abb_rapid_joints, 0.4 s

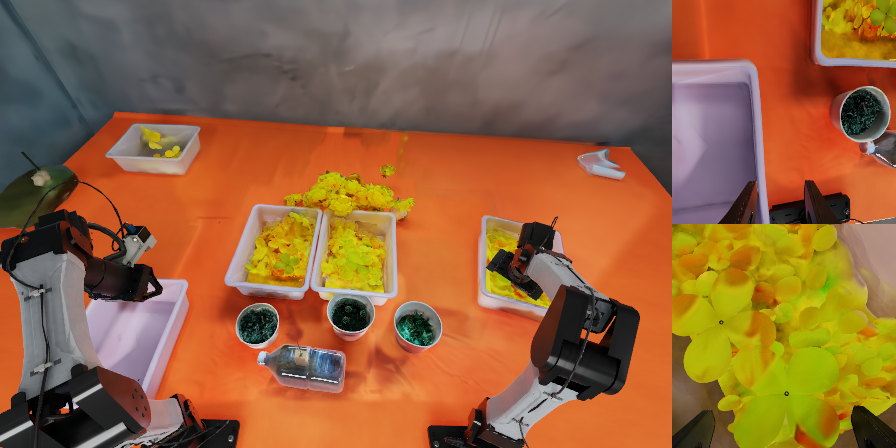R joints -22 101 69 -30 12 20, 383 -498 99, 36 -36 -86, -70 -71 0, 92. L joints 33 78 85 -87 19 35, 231 398 245, 31 -18 -93, -8 -98 17, 33. Camera -88 15 834, 66 -1 -75, 2 -100 3
T_ROB_R: MoveAbsJ [-21.7,101.0,69.4,-29.7,11.6,19.7], vmax, fine, tool0;
T_ROB_R: g_MoveTo 92.2;
T_ROB_L: MoveAbsJ [33.3,78.1,85.1,-87.2,18.9,34.7], vmax, fine, tool0;
T_ROB_L: g_MoveTo 32.8;

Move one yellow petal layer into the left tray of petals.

T_ROB_R: MoveAbsJ [-22.1,103.2,68.5,-26.4,11.7,19.5], vmax, fine, tool0;
T_ROB_L: g_MoveTo 32.1;
